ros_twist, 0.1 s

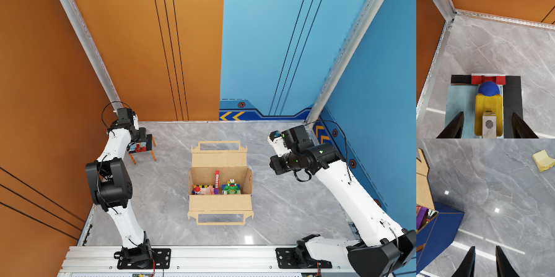R 280 -204 236, 47 16 -87, 34 -94 1, 26. L 499 405 149, 57 10 -82, 17 -98 0, 55. Camera -135 49 875, 65 1 -76, 0 -100 -1

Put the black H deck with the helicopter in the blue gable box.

right_twist: {linear: {x: 0.000, y: 0.000, z: 0.000}, angular: {x: 0.00, y: 0.00, z: 0.00}}
right_gripper: {position: 0.026}
left_twist: {linear: {x: 0.000, y: 0.000, z: -0.007}, angular: {x: -0.01, y: 0.06, z: 0.02}}
left_gripper: {position: 0.049}
